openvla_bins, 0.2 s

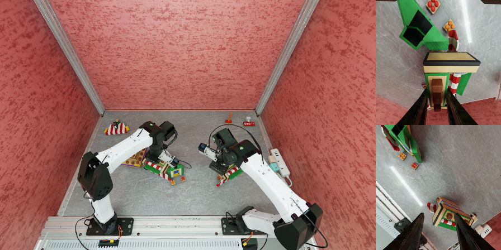R 129 177 761, -19 37 91, 51 -75 42, 56. L -153 172 834, -10 59 80, -44 69 -57, 31. Camera 893, 1 -63 -77

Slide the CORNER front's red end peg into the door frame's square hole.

128 128 128 128 128 128 154 128 128 128 128 128 128 48
